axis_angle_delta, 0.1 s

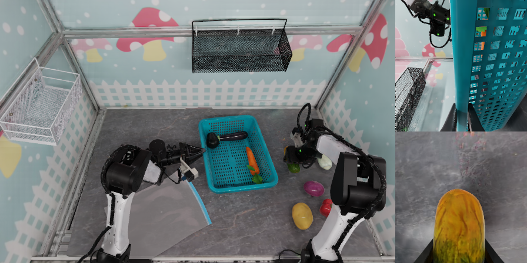R 405 -343 39, 29 13 -95, 0 -99 -13, 47. L 405 33 102, 23 -97 0, -1 0 -100, 12. Camera -121 48 887, 63 0 -78, 0 -100 0

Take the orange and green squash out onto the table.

right position: 0.2 0.3 -0.7; rotation: 0.62 -0.60 -0.51 0.8; gripper: 4.1
left position: 0.0 0.0 0.0; gripper: 0.2
